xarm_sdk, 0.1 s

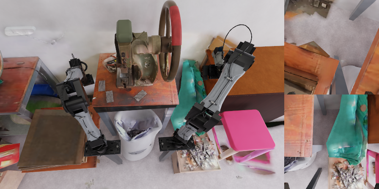R 268 -382 314, 47 0 -88, -1 -100 -1, 92. L 427 353 56, 31 12 -94, 33 -94 -1, 74. Camera -175 2 919, 50 -3 -87, -6 -100 0
right.set_servo_cartesian([268.0, -382.1, 313.9, -179.5, -28.3, -1.1])
right.set_gripper_position(850)
left.set_servo_cartesian([427.4, 353.1, 56.3, -179.1, -19.7, 19.0])
left.set_gripper_position(682)

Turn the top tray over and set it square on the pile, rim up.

right.set_servo_cartesian([268.0, -382.0, 314.0, -179.5, -28.4, -1.1])
left.set_servo_cartesian([431.1, 441.2, 60.5, -178.5, -24.9, 39.7])
left.set_gripper_position(687)
